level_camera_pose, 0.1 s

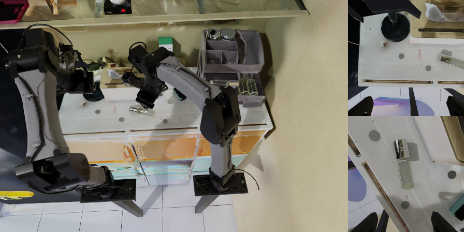R -94 645 469, -19 97 14, 41 -5 91, 69. L -317 529 433, -1 89 45, 100 -3 8, 92. Camera 779, 0 85 52, 100 0 0
R476661367481597514541495591069 L421632358499589545600497508092

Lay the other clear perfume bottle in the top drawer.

R473668371486598515527489596070
